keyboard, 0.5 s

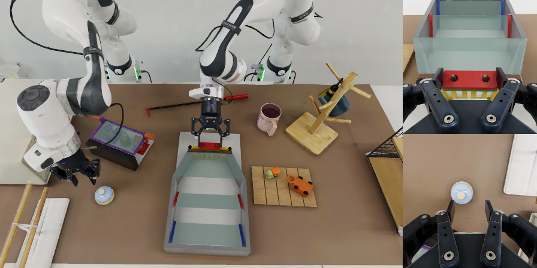R -358 752 344, 2 99 -14, -99 0 -11, 51. L 40 781 498, -3 49 -87, -100 0 3, 76. Camera 886, 1 82 58, 100 -1 0

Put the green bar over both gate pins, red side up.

R> x1 L> a1 r4 z12
